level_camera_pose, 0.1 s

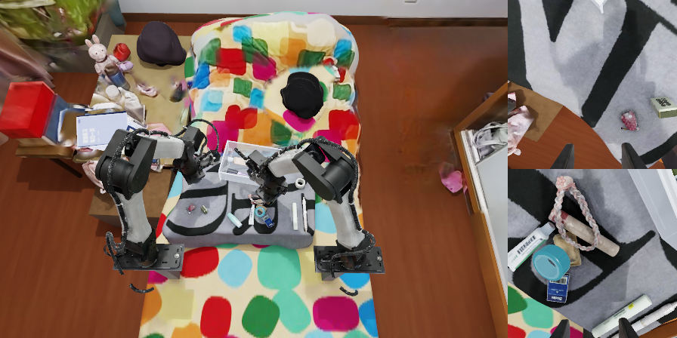R 58 1034 423, 1 100 -1, 71 0 70, 35. L -225 1002 493, 1 100 8, 53 6 -84, 34. Camera 1132, 0 88 47, 100 1 0
R515759356501600499571500570035 L444750373501600508553506416034

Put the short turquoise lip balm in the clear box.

R496764346504600496574500568035 L429748360503600497579496439032
